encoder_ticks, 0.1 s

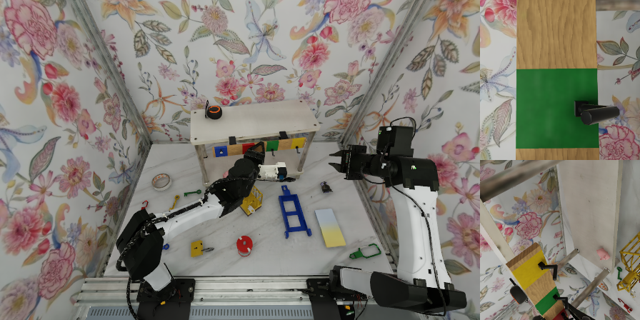R joints -8 74 98 -69 -28 89, 313 -266 363, 67 39 -63, -71 8 -70, 23. L joints -50 95 71 22 -27 88, 390 -40 332, 92 -39 -2, -2 0 -100, 46. Camera -110 31 878, 64 1 -77, 0 -100 -1
1958,2894,3159,1265,1726,3062,23,1479,3131,2856,2301,1742,3053,46

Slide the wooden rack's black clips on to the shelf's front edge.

1958,2894,3159,1265,1726,3062,24,1487,3141,2871,2291,1752,3048,1
